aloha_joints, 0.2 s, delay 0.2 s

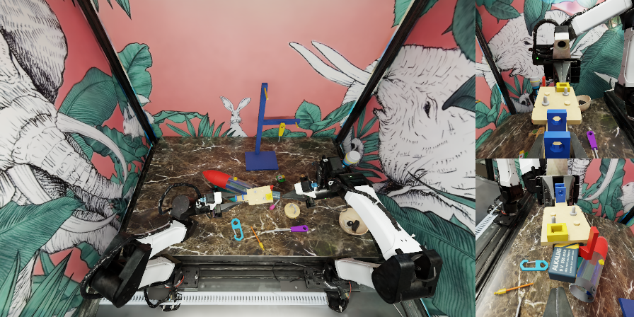R joints 8 73 64 -62 -70 -86, 215 -116 265, -2 94 -34, 96 11 25, 0. L joints -24 72 20 74 57 0, 203 52 272, 10 -98 19, -95 -15 -29, 20. Camera -106 52 886, 62 0 -78, 0 -100 0
[-0.421, 1.264, 0.346, 1.285, 0.987, -0.008, 0.21, 0.144, 1.273, 1.110, -1.088, -1.217, -1.507, 0.00]

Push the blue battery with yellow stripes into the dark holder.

[-0.419, 1.271, 0.346, 1.280, 1.047, -0.011, 0.00, 0.127, 1.081, 0.940, -0.787, -1.200, -1.213, 0.00]
